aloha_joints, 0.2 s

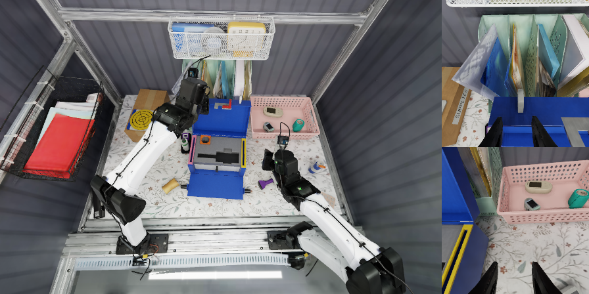R joints 22 61 35 -7 19 17, 329 -226 163, 85 1 -52, -5 -99 -9, 36. L joints -34 111 118 -43 -25 -15, 489 69 314, 84 -6 -53, -7 -100 0, 33. Camera 1 1 850, 46 -2 -89, -3 -100 1
[-0.591, 1.933, 2.056, -0.744, -0.428, -0.267, 0.36, 0.381, 1.065, 0.605, -0.129, 0.325, 0.305, 0.39]

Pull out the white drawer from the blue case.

[-0.620, 1.852, 2.021, -0.812, -0.432, -0.273, 0.36, 0.527, 1.099, 0.695, -0.306, 0.488, 0.458, 0.39]
